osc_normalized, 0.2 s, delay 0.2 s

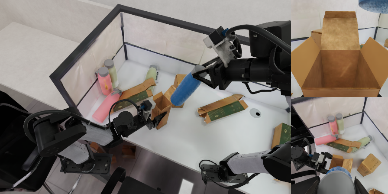R 203 -109 446, 45 68 -58, 79 -61 -11, 43. L 224 -5 167, 63 -78 -2, -78 -63 0, 62. Camera -156 34 845, 54 3 -84, 7 -100 0

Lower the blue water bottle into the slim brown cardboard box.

[0.050, 0.044, -0.035, -0.005, 0.018, 0.002, 0.28, 0.000, 0.000, 0.000, 0.000, 0.000, 0.000, -0.29]
